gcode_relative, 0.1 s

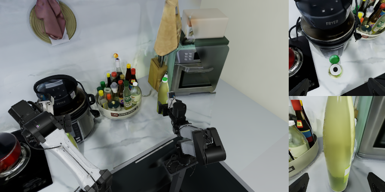R 303 -314 162, 97 -20 -16, -20 -98 -1, 94. L 213 266 373, 71 -19 -68, -26 -96 0, 94. Camera -370 167 973, 65 -32 -68, -44 -90 0

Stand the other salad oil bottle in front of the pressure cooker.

T1 G91 G1 X6.6 Y-2.0 Z-1.1 A0.1 B-0.9 C-0.1 S94.4
T2 G91 G1 X0.0 Y0.0 Z0.0 A0.0 B0.0 C0.0 S94.2
